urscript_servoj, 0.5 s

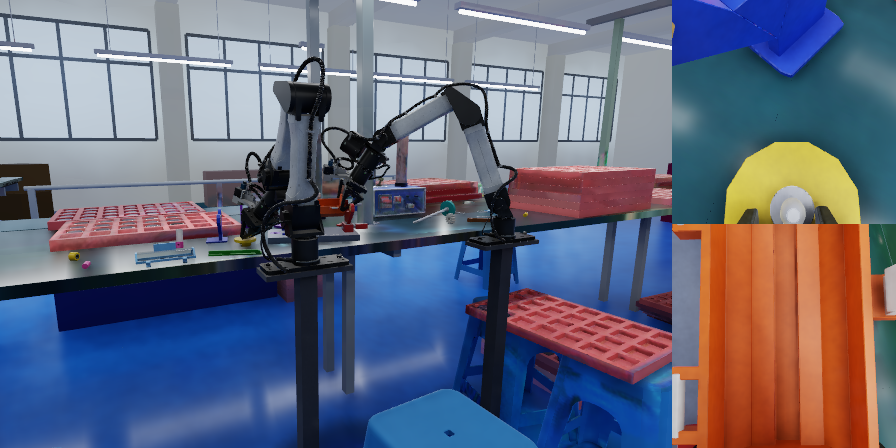R joints 48 111 82 -28 -1 -29, 324 57 106, 35 42 -84, 93 -28 25, 68. L joints -1 81 24 7 -22 -24, 309 370 36, 59 37 -72, 52 -85 0, 25. Camera -882 649 288, 89 -42 -18, -43 -90 0
servoj([0.8433, 1.9349, 1.4295, -0.4865, -0.0223, -0.5020]) # right
rq_move(71) # right
servoj([-0.0107, 1.4127, 0.4165, 0.1152, -0.3787, -0.4179]) # left
rq_move(186) # left

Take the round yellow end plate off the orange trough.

rq_move(180) # right
servoj([-0.0110, 1.4062, 0.4260, 0.1190, -0.3790, -0.4176]) # left
rq_move(183) # left
